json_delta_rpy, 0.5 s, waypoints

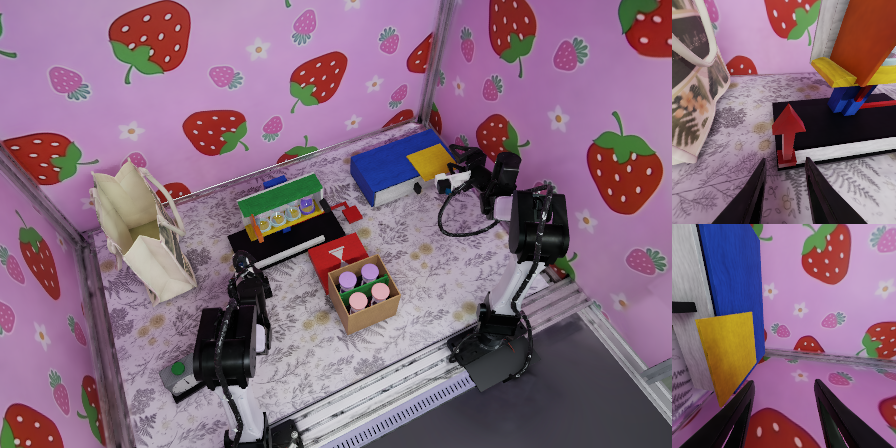R 436 -456 171, 98 12 -17, 17 3 99, 60. L 411 180 60, 93 -12 -34, -12 -99 1, 40. Camera -185 196 1096, 50 -24 -83, -43 -90 -1

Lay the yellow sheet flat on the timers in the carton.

{"right": {"position": {"x": -30.4, "y": -6.7, "z": -45.2}, "rotation": {"roll": -0.7, "pitch": -5.7, "yaw": 0.5}}, "left": {"rotation": {"roll": 0.0, "pitch": -0.1, "yaw": 0.1}, "grip": 0.43}}
